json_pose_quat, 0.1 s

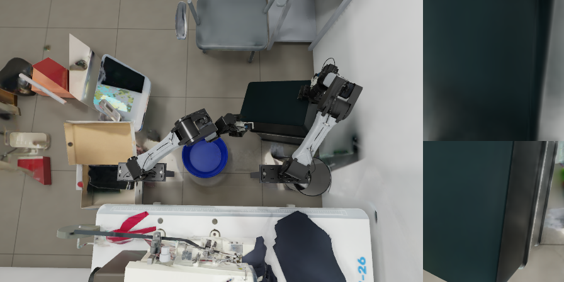R -259 164 575, -28 79 -55, 94 12 -32, 69. L -404 499 559, 1 -2 -100, 30 95 -2, 77. Camera 18 -6 1705, -16 0 -99, -2 100 0
{"right": {"position": [-0.259, 0.164, 0.575], "rotation": [0.435, -0.635, -0.609, -0.194], "gripper": 0.069}, "left": {"position": [-0.404, 0.499, 0.559], "rotation": [0.006, 0.152, 0.988, -0.011], "gripper": 0.077}}

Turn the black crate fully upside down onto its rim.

{"right": {"position": [-0.258, 0.156, 0.572], "rotation": [0.427, -0.638, -0.611, -0.193], "gripper": 0.070}, "left": {"position": [-0.401, 0.501, 0.556], "rotation": [0.008, 0.143, 0.989, -0.027], "gripper": 0.076}}
